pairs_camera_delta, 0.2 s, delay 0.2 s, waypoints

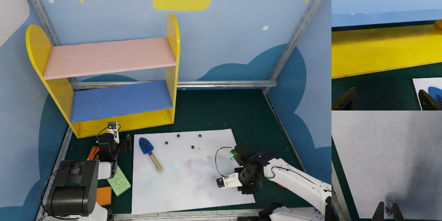R 312 325 830, -2 64 77, -8 -77 64, 11. L -227 123 941, 0 -39 92, 100 -1 -1, 92. Camera 875, 2 -64 -77

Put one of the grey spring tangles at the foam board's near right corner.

R: position x=+0 y=+2 z=+5 rotation rx=-0.4 ry=+0.7 rz=-0.3 grip=-5 | L: position x=+0 y=+0 z=+0
